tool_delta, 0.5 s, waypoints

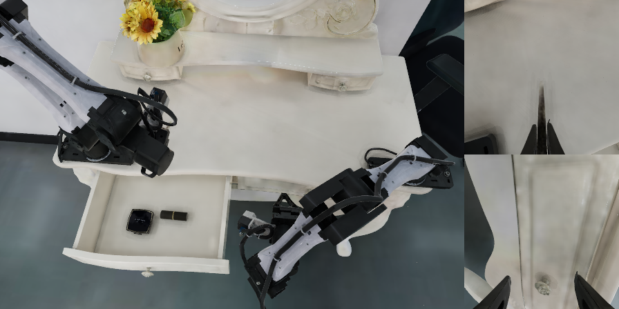R 124 829 290, 9 41 91, 2 -91 40, 64. L -191 694 431, 20 80 56, 93 2 -36, 9. Camera 908, -1 88 48, 100 1 0

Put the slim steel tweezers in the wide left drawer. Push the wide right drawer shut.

R500500500500500500501 L430561451455497562491
